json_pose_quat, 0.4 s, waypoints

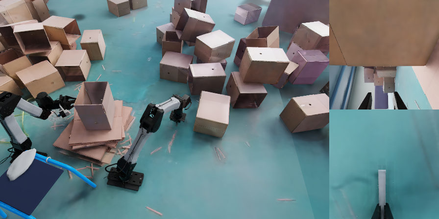R 442 -537 13, 9 0 -100, -10 -99 -1, 5. L 358 131 172, 44 -90 0, 0 0 -100, 28. Camera -362 -605 1079, 64 13 -76, 20 -98 1
{"right": {"position": [0.442, -0.537, 0.013], "rotation": [0.001, -0.998, 0.052, -0.046], "gripper": 0.005}, "left": {"position": [0.358, 0.131, 0.172], "rotation": [0.161, -0.159, 0.690, -0.688], "gripper": 0.028}}

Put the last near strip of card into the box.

{"right": {"position": [0.401, -0.451, 0.165], "rotation": [0.021, -0.995, 0.035, -0.096], "gripper": 0.000}, "left": {"rotation": [0.160, -0.158, 0.690, -0.688]}}
